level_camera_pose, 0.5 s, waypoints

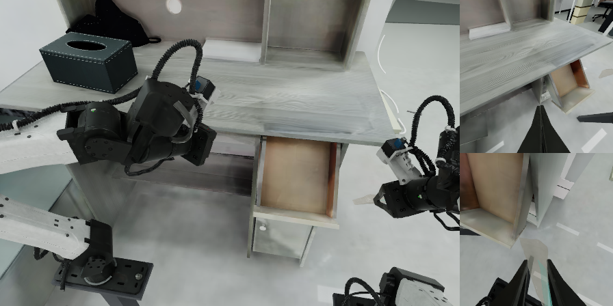R 334 514 388, -17 84 52, 96 1 29, 28. L -38 395 461, 53 49 69, 79 1 -62, 0. Camera 793, 0 70 72, 100 0 0
R583629347483584552596501529028 L490599365553549569579501438000

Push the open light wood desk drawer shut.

R586626346478582553592500538023 L490599365553549569579501439000
